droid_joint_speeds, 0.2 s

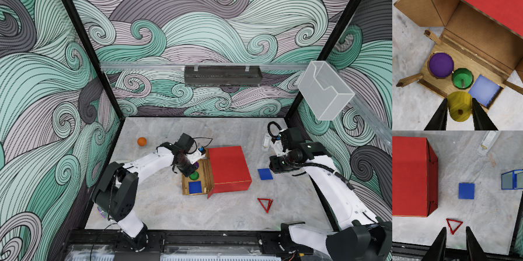R joints 8 71 67 -67 0 -1, 260 -269 201, 34 4 -94, 13 -99 0, 27. L joints -32 94 64 -41 5 20, 298 100 98, 23 -25 -94, -79 -62 -3, 34. Camera -122 68 884, 65 1 -76, 1 -100 0

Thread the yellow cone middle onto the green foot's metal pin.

[0.00, 0.00, 0.00, 0.00, 0.00, 0.00, 0.70, 0.01, 0.17, 0.00, -0.01, -0.01, -0.02, 0.69]
